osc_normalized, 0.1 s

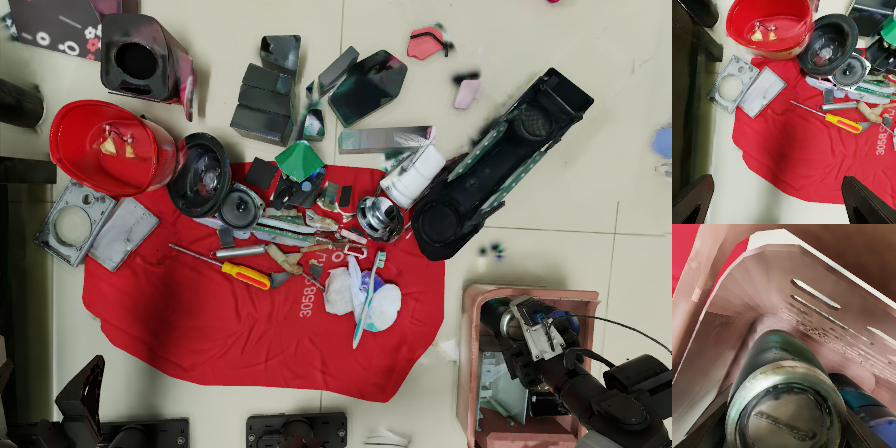R 237 -545 99, 27 5 -96, 46 -89 8, 68. L 280 102 296, 46 0 -89, 0 -100 0, 92. Camera 464 -167 693, -7 -9 -99, 1 -100 9

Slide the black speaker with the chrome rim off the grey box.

[-0.003, 0.005, 0.005, 0.000, 0.000, 0.000, -0.90, 0.000, 0.000, 0.000, 0.000, 0.000, 0.000, -1.00]
